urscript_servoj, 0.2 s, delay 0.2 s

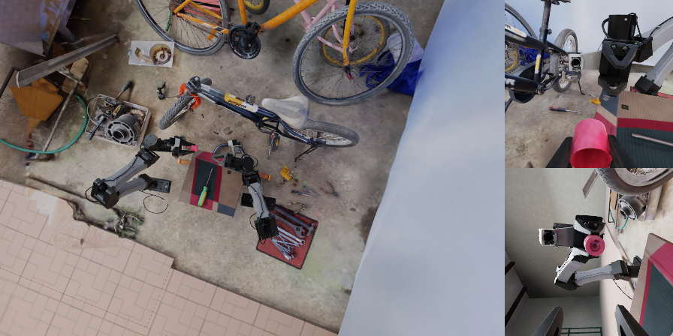R joints 25 61 31 27 -59 88, 201 -69 393, 8 100 -2, -2 -1 -100, 50. L joints -28 68 38 24 56 0, 230 55 385, 11 -99 -9, -99 -12 10, 32. Camera 99 -269 1445, 8 1 -100, 17 -99 1
servoj([0.4446, 1.0628, 0.5458, 0.4668, -1.0384, 1.5285]) # right
rq_move(117) # right
servoj([-0.4884, 1.1904, 0.6566, 0.4111, 0.9710, 0.0071]) # left
rq_move(165) # left

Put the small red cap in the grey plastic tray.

servoj([0.2610, 0.8590, 0.8160, -0.4012, -0.8747, 1.1275]) # right
rq_move(116) # right
servoj([-0.2103, 1.1463, 0.8948, -0.5153, 0.9788, 0.2131]) # left
rq_move(255) # left
